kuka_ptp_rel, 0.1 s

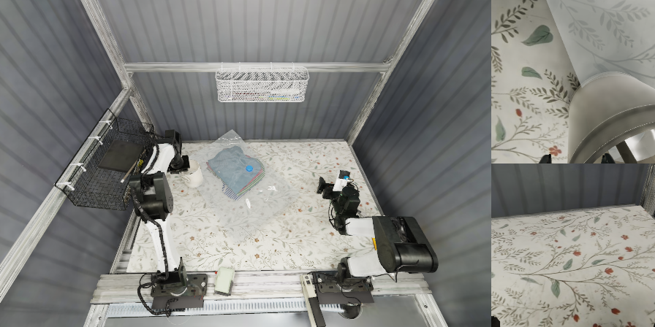R joints -3 83 17 53 5 3, 377 -337 129, 96 -13 -24, -14 -99 -3, 95. L joints 6 122 107 -59 -2 -7, 473 363 98, 24 6 -97, 23 -97 0, 31. Camera -120 62 885, 63 -1 -78, -2 -100 0

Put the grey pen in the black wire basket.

L: PTP_REL {A1 0.06, A2 0.22, A3 0.41, A4 -0.38, A5 0.24, A6 -0.08}
L: GRIP(0.0)
